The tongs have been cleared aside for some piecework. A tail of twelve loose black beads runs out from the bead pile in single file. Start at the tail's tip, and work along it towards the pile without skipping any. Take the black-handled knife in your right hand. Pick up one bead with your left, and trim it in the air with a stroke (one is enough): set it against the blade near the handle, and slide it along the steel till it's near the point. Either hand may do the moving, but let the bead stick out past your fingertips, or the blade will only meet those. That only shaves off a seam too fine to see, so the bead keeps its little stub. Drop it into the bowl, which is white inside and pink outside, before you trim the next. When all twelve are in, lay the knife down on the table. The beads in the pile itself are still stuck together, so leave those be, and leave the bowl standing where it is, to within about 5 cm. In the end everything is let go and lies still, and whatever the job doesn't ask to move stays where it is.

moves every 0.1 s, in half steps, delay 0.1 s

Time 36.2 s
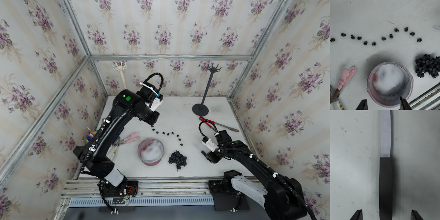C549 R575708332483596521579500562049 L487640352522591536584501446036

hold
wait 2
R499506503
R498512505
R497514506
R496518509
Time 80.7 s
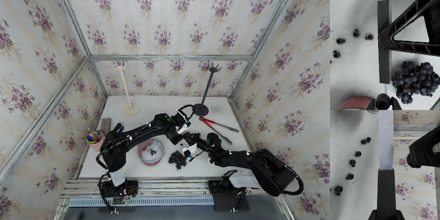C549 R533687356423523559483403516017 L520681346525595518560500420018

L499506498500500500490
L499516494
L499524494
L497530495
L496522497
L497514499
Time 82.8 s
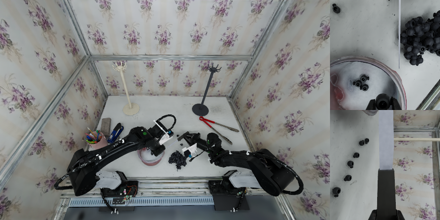C549 R532686356422522559484402515017 L494688333527594521560500420018

R502508499 L469594522507506492490
R502508499 L497562520511508487490
R502508499 L506540524513506486490
R502508499 L510518522512502489522
R502508499 L507508517509500491522
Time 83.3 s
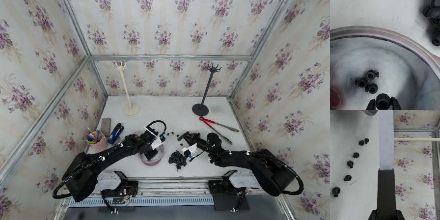C549 R532687356422522559484403515017 L487703335529593521559499419020

R502506499 L504478516506500494517
R502504499 L498452517
L491424555503508496500
L488404591503518496500
L482436624501534497500
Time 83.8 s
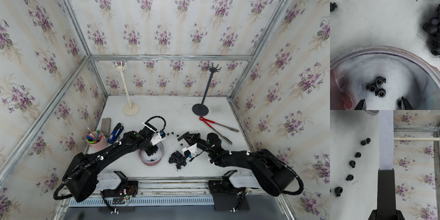C549 R532687356422523559483403516017 L487695342533591524558501419039

L478476631496550500500
L476516627494560501500
L481526627495566498500
L490550606500568496500
L494572588501566493500
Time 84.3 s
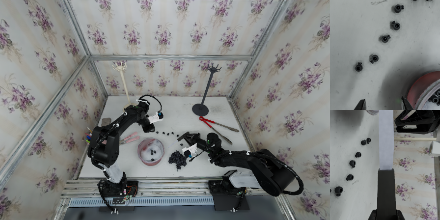C549 R532687356422523559483403516017 L483691373537592515537500407039

L496588550499558494500
L496588534499548494500
L498572517501532493500
L500558512503518494500
L502544508503510494500
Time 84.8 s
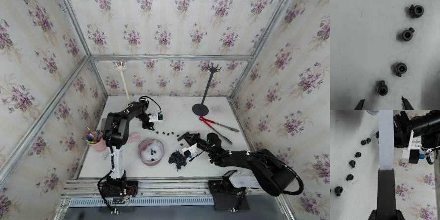C549 R532687356422523559483403516017 L482708384540592502509498400039

L501540502502504495500
L499542494497502495500
L497544490495500496500
L497534490494500497500
L497526490494498497500
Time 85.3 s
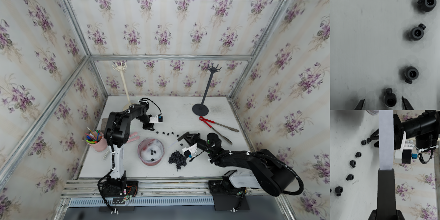C549 R532687355423523559483403516017 L482713386541591504505502400039

L497520490494498497500
L496518489493498495500
L495518487493498495500
L495518487491498496500
L495516487492498498500
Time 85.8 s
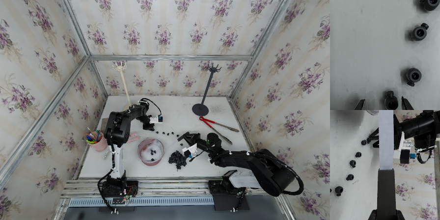C549 R532687355423523559483403516017 L482714386541591504505502400039

L498510492
L499504494
hold
hold
hold
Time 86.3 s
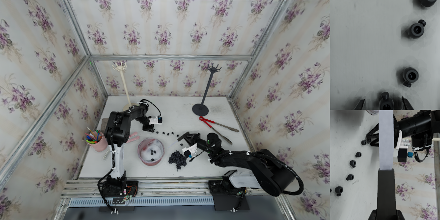C549 R532687355423523559483403516017 L482716385542591502506499400039

L499500498500500500471
L499500498500500500471
L499500498500500500483
hold
hold
